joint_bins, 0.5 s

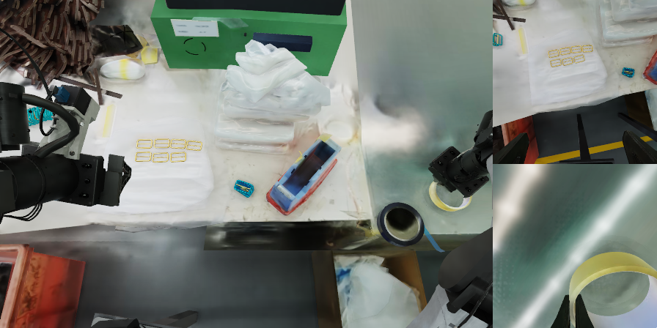R joints -22 134 116 -63 2 22, 454 -417 46, 12 -9 -99, -69 -72 -2, 7. L joints 12 77 99 -85 7 11, 272 266 309, 47 -2 -88, -2 -100 1, 91. Camera 133 12 743, 39 6 -92, 15 -99 0

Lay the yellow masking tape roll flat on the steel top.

128 127 126 130 128 128 0 128 128 128 128 128 128 255
